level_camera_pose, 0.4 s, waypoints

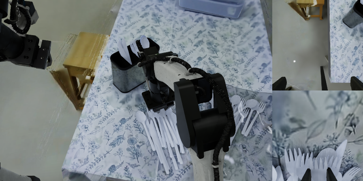R 85 751 529, 12 99 11, 94 -15 31, 22. L -265 475 488, 7 88 47, 98 2 -18, 94. Camera 777, 0 78 63, 100 0 0
R521688382512599511594485531022 L434619372507588547598502482094

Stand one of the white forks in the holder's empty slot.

R521680382512599511594485531000
